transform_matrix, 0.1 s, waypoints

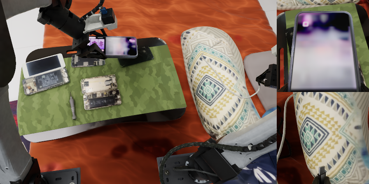R 245 -495 144, 43 10 -90, -19 -96 -19, 8. L 387 18 193, -5 -66 -75, -100 8 0, 80. Camera -14 -4 689, 42 -12 -90, -13 -99 7
right matrix: 0.883 -0.187 0.431 0.245 -0.251 -0.963 0.097 -0.495 0.397 -0.194 -0.897 0.144; gripper: 0.008
left matrix: -0.059 -0.997 -0.055 0.387 -0.748 0.081 -0.659 0.018 0.661 0.002 -0.750 0.193; gripper: 0.080

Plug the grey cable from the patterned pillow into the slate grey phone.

right matrix: 0.874 0.345 0.342 0.245 0.268 -0.930 0.254 -0.452 0.406 -0.130 -0.905 0.174; gripper: 0.000
left matrix: -0.062 -0.997 -0.055 0.387 -0.745 0.083 -0.662 0.019 0.664 0.001 -0.747 0.193; gripper: 0.039
